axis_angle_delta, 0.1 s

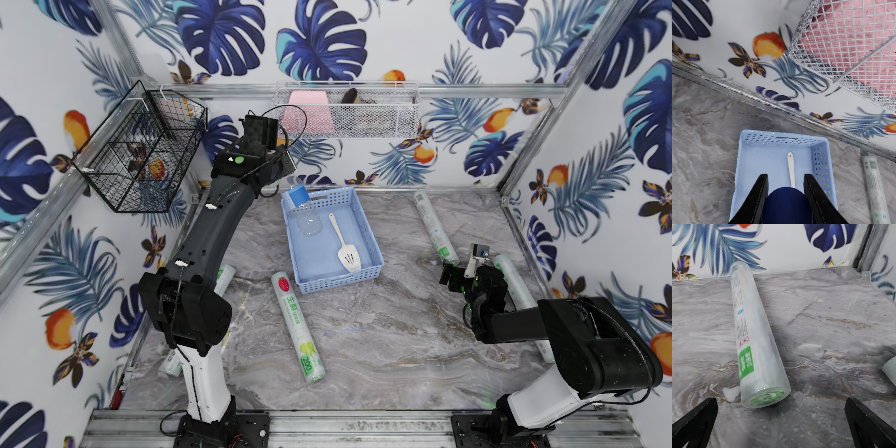R 396 -309 62, 91 -11 -40, -13 -99 -4, 94. L 541 201 311, 79 -6 -61, 23 -90 38, 28. Camera -56 61 808, 63 0 -78, 0 -100 0

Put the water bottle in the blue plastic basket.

right position: 0.0 0.0 0.0; gripper: 9.4
left position: -0.4 -2.3 -4.2; rotation: -0.50 0.87 -0.05 11.1; gripper: 0.0
